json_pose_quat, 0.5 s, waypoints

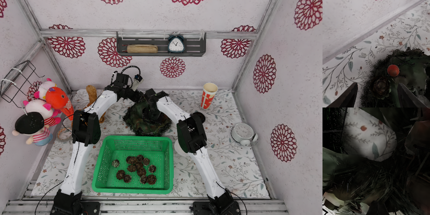R 430 1 49, 5 27 -96, -23 -93 -27, 0. L 615 61 102, 52 -55 -65, -68 -73 6, 59. Camera -140 -56 873, 65 -1 -76, 0 -100 1
{"right": {"position": [0.430, 0.001, 0.049], "rotation": [0.138, -0.983, 0.118, -0.006], "gripper": 0.000}, "left": {"position": [0.615, 0.061, 0.102], "rotation": [0.181, 0.849, -0.322, 0.377], "gripper": 0.059}}

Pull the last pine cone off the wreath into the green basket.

{"right": {"position": [0.423, -0.007, 0.021], "rotation": [0.109, -0.986, 0.122, 0.012]}, "left": {"position": [0.613, 0.057, 0.084], "rotation": [0.188, 0.857, -0.319, 0.358]}}
